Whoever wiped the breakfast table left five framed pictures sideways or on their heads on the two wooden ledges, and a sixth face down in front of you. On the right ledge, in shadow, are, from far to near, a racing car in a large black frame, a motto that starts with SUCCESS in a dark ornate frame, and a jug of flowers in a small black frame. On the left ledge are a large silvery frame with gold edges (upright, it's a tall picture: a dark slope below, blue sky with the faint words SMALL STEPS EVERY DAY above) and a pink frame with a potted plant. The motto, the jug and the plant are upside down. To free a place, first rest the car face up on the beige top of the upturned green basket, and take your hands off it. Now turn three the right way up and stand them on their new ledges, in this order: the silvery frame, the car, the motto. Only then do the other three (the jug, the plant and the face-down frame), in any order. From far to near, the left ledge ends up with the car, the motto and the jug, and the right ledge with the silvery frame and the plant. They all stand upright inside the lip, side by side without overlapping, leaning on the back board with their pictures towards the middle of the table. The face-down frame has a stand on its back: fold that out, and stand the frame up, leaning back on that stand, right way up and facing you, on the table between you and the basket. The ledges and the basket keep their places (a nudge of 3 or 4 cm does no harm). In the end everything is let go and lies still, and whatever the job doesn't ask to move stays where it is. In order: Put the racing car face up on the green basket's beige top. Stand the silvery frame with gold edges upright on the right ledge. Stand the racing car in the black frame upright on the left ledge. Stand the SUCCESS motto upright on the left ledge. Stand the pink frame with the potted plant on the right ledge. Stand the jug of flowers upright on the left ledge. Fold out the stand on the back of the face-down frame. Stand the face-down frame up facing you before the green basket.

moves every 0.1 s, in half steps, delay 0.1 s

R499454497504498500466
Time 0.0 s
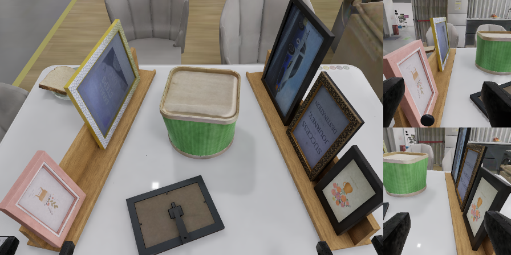C549 R569634297491511599599496510084 L430632295506507600600507494084

R498408495508498501466
R499362497516498504480
R500340504519498505500
R501340522519500505500
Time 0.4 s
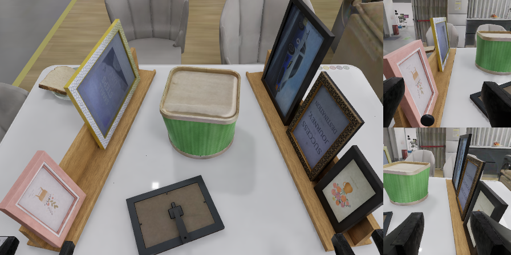C549 R569622297490507599599497510051 L430632295506507600600507494084

R501346537517502506500
R501354560515504506500
R500358577517506506500
R504370593517506506500
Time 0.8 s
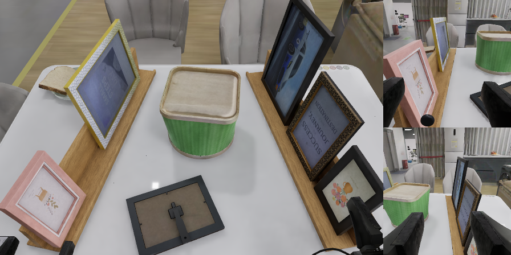C549 R569600304491501600600500509051 L430632295506507600600507494084

R505380602514506507500
R509398597512504507500
R511412585512502507500
R513422575512500507500
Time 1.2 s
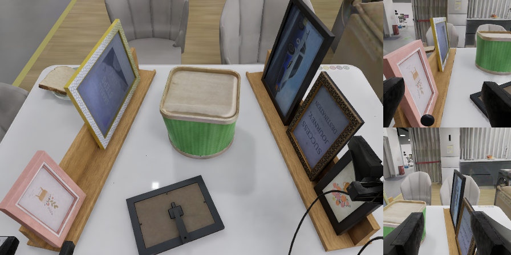C549 R569586320495499600600504505051 L430632295506507600600507494084

R510436548512498502500
R510436548514502503500
R509448529510496502500
R512438536510494502500
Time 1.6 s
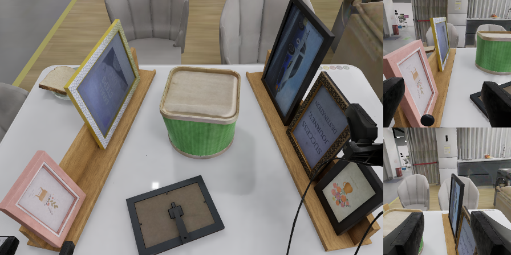C549 R571582332497499600600506503051 L430632295506507600600507494084

R514434548509492503500
R511438538508494501500
R511442545506494500500
R521442553506498502500
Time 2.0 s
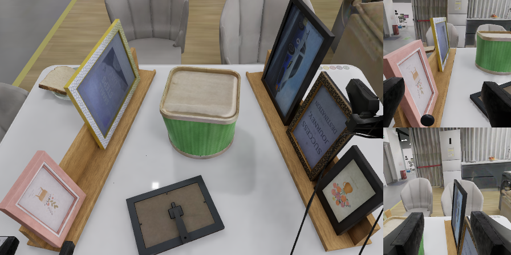C549 R571577341492497600599507508051 L430632295506507600600507494084

R532438563506502507500
R532446541506506507500
R536444541507506505500
R540438547507506505500
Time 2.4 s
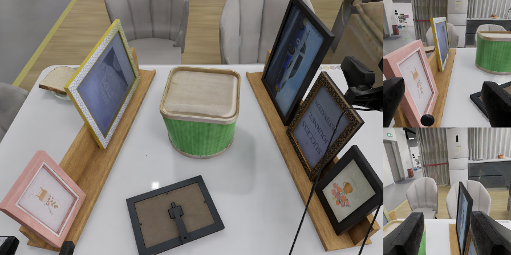C549 R572574352486499599599508514051 L430632295506507600600507494084

R544432559507506505500
R539438538509510505500
R541438539509510505500
R545434544511512504500
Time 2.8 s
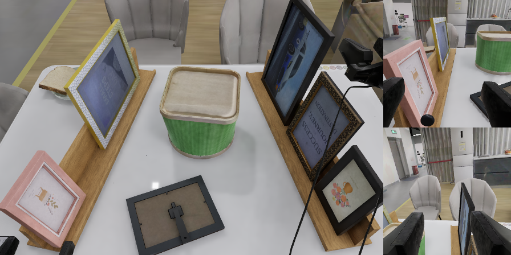C549 R574573364482502598598510518051 L430632295506507600600507494084

R551430557511512504500
R546432536513514505500
R546434536513514505500
R549434541516516504500
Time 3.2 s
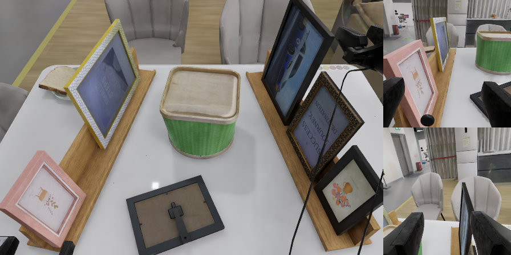C549 R577574376477505597597511522051 L430632295506507600600507494084

R552432551516516504500
R551444553516518504500
R548450550516518504500
R545448540518520502500
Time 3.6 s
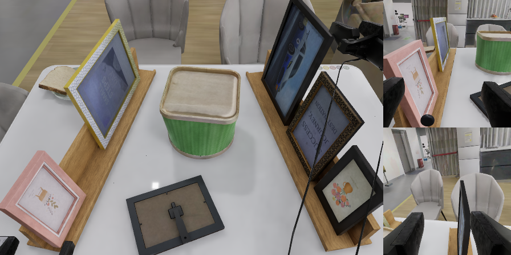C549 R579580389475508597596512523051 L430632295506507600600507494084

R536456528518520502500
R528458517521518501500
R524454509523520502500
R527448501522522504500
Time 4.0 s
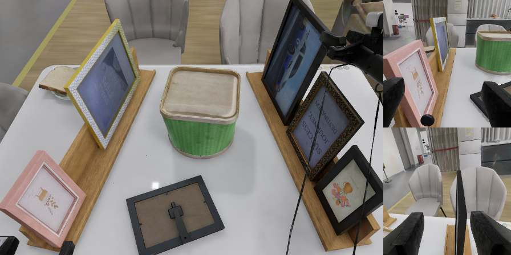C549 R580590398474510596596513524051 L430632295506507600600507494084

R529434491520522503500
R528430487518520504500
R527428484516518504500
R523428483516516504500
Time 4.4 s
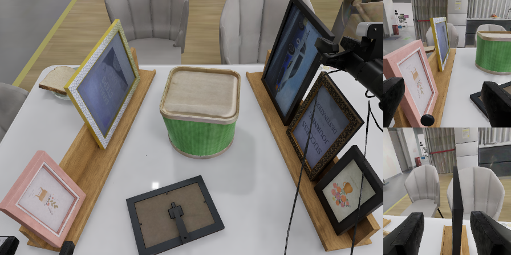C549 R581596402477508597597513522051 L430632295506507600600507494084

R521428482515516501500
R520426482516516502500
R520420480516516502500
R520418480516514502500
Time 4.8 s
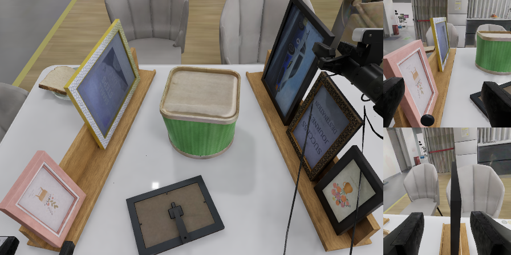C549 R581601403478509597597513521051 L430632295506507600600507494084

R520418480515514501500
R518420481515514501500
R518414479516514502500
R517408476516514502500
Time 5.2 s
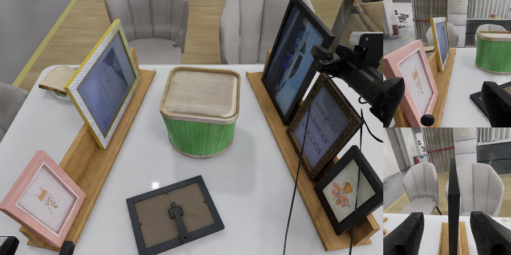C549 R581603404478509597597513521051 L430632295506507600600507494084

R518404475516514502500
R518402475516514502500
R518402475516512502500
R519402473516512502500
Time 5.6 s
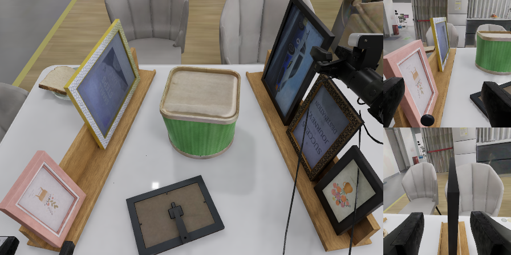C549 R581604404479509597597514520051 L430632295506507600600507494084

R514406473515510501500
R509418476513508499500
R504442482511504500500
R503468492506502500500
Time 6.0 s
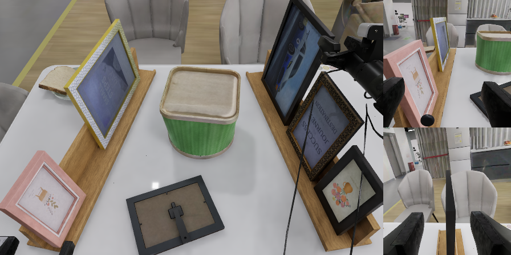C549 R583594402483504599598513516051 L430632295506507600600507494084

R501488498
hold
hold
hold
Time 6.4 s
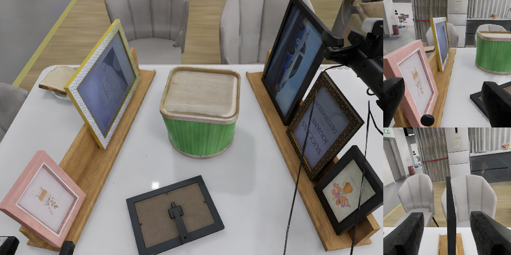C549 R583592401484502599598514515051 L430632295506507600600507494084

R499496515503500499500
R499492527505500498500
R493504548
R487526559
R486534550
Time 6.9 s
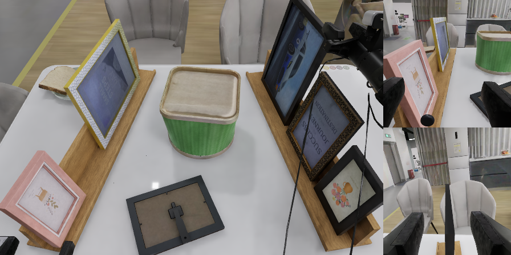C549 R584589407485498599598511515051 L430632295506507600600507494084

R487536542
R489528536
R490522533
R490518526
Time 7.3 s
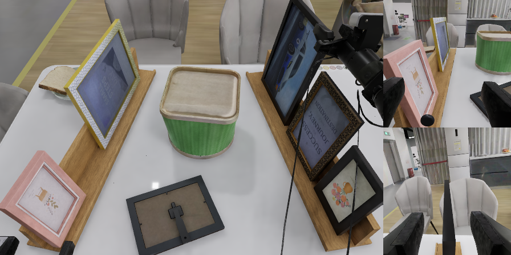C549 R582594413484499599598512515051 L430632295506507600600507494084

R491518520
R492516516496500500500
R493514514
R493512512
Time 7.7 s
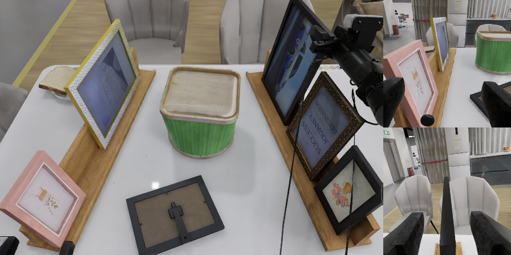C549 R582597417484501599598512516051 L430632295506507600600507494084

R493512512
R493510508
R494506504
R495502502
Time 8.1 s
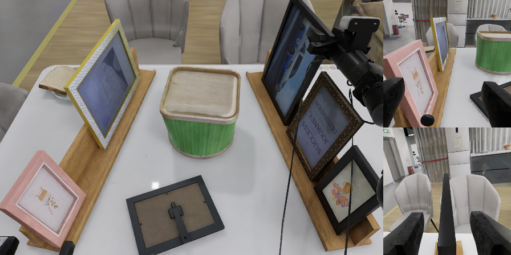C549 R581599418484501599598513516051 L430632295506507600600507494084

R496498500500500500460
R496498500500500500460
R496496500500500500464
R496496499501500498483
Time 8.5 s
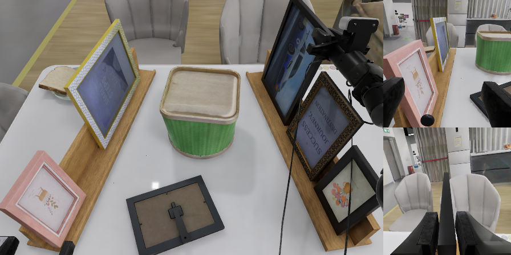C549 R581600418484502599598513516016 L430632295506507600600507494084

R496496499501500498486
R498496499501500498486
R498498499501500498486
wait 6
R500494500
R500490500497500501490
R499480497
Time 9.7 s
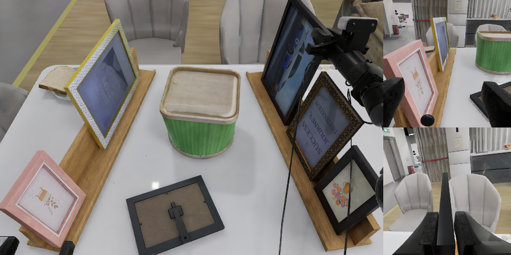C549 R581599418484502599598512516015 L430632295506507600600507494084

R501470498
R499458497499504504490
R494448498500504506490
R498420489508504520490
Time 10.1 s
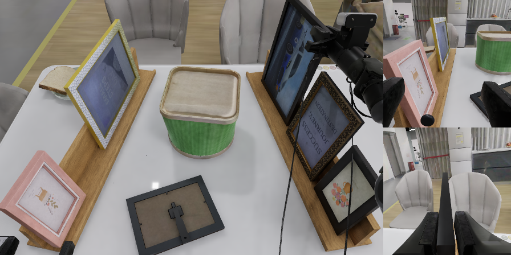C549 R579598419482505598598510517015 L430632295506507600600507494084

R504394478515504535490
R519364460523504547490
R530338443529504553490
R529360449525506541490
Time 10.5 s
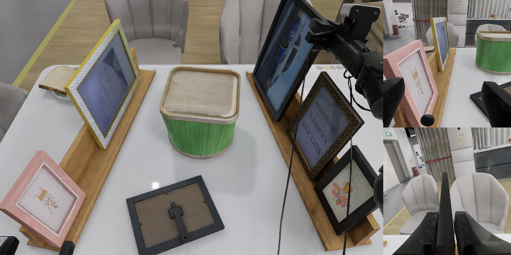C549 R578588417482498598595526518015 L430632295506507600600507494084

R532364437525506541490
R533372429525504543490
R525384422524502551490
R517388419526500556490
